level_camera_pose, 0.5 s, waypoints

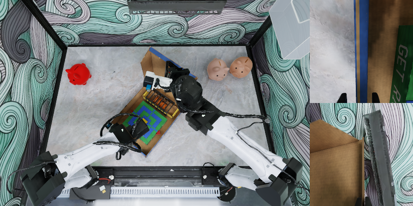R 48 545 354, -28 19 94, 20 -95 25, 2. L -134 839 118, -12 99 9, 61 0 79, 26. Camera 893, 0 94 35, 100 0 0
R512636339472519594520405525002 L466710279488599509561500579026

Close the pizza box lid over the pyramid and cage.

R503636327475502597503400503000 L444699278486599508559502581025
